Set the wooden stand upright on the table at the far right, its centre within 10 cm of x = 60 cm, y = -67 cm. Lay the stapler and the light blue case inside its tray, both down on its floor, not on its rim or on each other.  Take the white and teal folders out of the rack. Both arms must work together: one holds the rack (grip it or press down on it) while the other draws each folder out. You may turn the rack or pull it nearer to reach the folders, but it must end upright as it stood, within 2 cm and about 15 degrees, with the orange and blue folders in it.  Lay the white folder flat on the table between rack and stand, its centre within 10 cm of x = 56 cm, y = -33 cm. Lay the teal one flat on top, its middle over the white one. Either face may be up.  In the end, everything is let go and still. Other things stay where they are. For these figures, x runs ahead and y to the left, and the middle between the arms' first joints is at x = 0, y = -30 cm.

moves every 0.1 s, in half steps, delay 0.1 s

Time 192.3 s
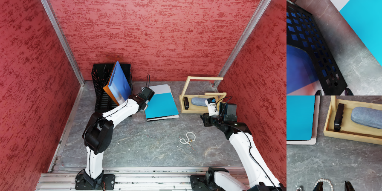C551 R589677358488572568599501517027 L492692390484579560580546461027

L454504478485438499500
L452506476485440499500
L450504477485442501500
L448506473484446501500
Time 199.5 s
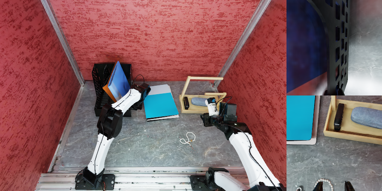C551 R589677358488572568599501517027 L479705390466591523594535500009

L493476498501532502500
L492474496501536502500
L490474497503534501500
L490474495502532499500
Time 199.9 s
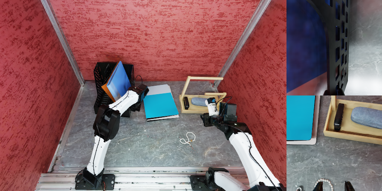C551 R589677358488572568599501517027 L477705388468591526593535490009

L488474496502530499500
L490474495502530499500
L487474494502532499500
L487474492504532499500
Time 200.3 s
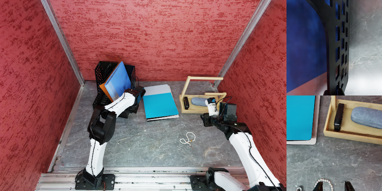C551 R589677358488572568599501517027 L473705385471591529591536479010

L483474493503534497500
L481474494503536497500
L478476497503538497500
L480476498505538496500
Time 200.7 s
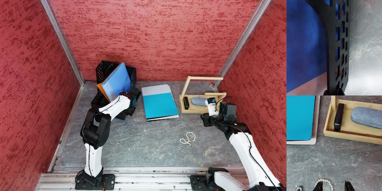C551 R589677358488572568599501517027 L468705381474591531587536468010

L481478500505540496500
L482478502504540494500
L483478506504540494500
L484478508506540494500
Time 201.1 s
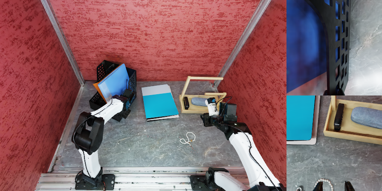C551 R589677358488572568599501517027 L462705378477591533583536458010

L486480509506540494500
L486480509507540491500
L487480513507540491500
L488480515507542491500
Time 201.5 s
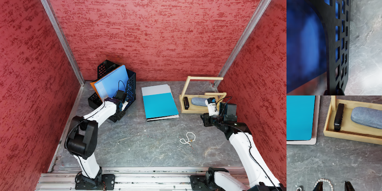C551 R589677358488572568599501517027 L454705376481592535576536446009

L489478517507542491500
L489478518509542490500
L489478518509544490500
L490478520509544490500
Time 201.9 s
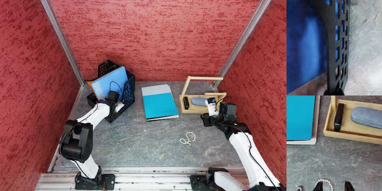C551 R589677358488572568599501517027 L448705374485592535571535438009

L489478525511544490500
L490478527511544490500
L491478529513546487500
L491476529513546489500
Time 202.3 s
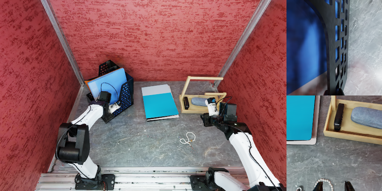C551 R589677358488572568599501517027 L441705374490593535563533430009

L491474530515546488500
L493472534515546488500
L493472536515546488500
L492470539517546488500
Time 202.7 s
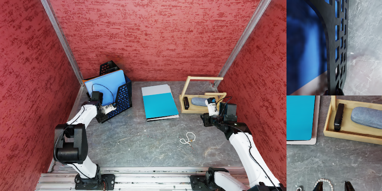C551 R589677358488572568599501517027 L434705373495594534554531422008

L492470543516546486500
L491470548516546486500
L491470554516546486500
L492472558518546485500
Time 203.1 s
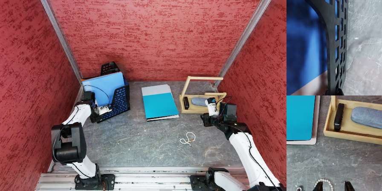C551 R589677358488572568599501517027 L426705373500594533542530414008

L493470560518546485500
L493470560520546485500
L494470561519546483500
L494470561519546483500
